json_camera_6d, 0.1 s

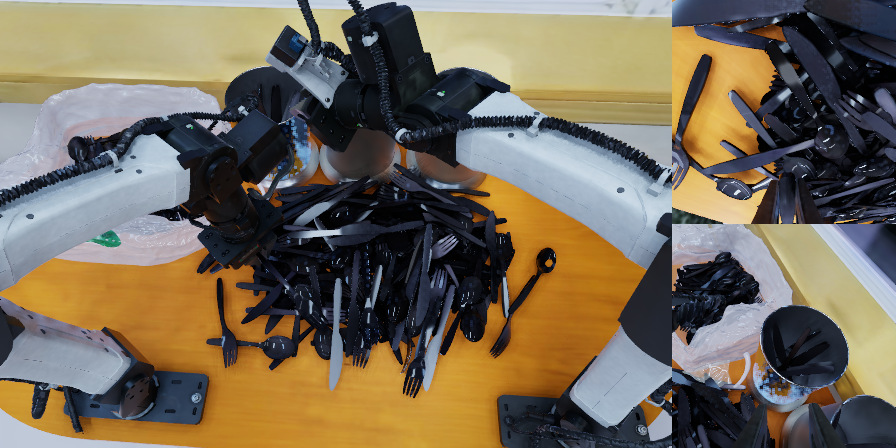R -44 -162 635, -66 -20 72, 47 -86 19, 26. L -113 47 697, 16 51 85, 72 -65 25, 11. Camera 711, -2 -49 -87
{"right": {"position": [-0.044, -0.162, 0.635], "rotation": [-0.586, -0.467, -0.662, 0.468, -0.862, 0.193], "gripper": 0.026}, "left": {"position": [-0.113, 0.047, 0.697], "rotation": [-0.675, -0.571, 0.466, 0.721, -0.645, 0.253], "gripper": 0.011}}

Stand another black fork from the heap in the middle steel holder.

{"right": {"position": [-0.022, -0.127, 0.635], "rotation": [-0.695, -0.369, -0.617, 0.315, -0.928, 0.200], "gripper": 0.025}, "left": {"position": [-0.127, 0.024, 0.670], "rotation": [-0.588, -0.693, 0.416, 0.802, -0.566, 0.190], "gripper": 0.000}}
